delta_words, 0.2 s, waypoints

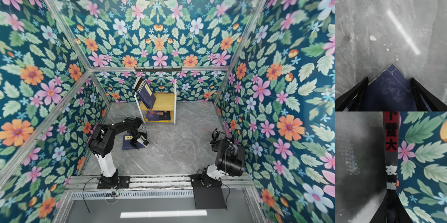R 475 859 325, 77 63 8, 63 -78 3, 10. L -211 875 377, 27 93 -23, -60 -2 -80, 89. Camera 891, 0 77 64, 100 0 0

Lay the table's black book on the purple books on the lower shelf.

R left 7 up 23 away 7 ccw 1 close 10 L left 17 down 3 away 26 tipaway 2 ccw 5 tipleft 3 close 1
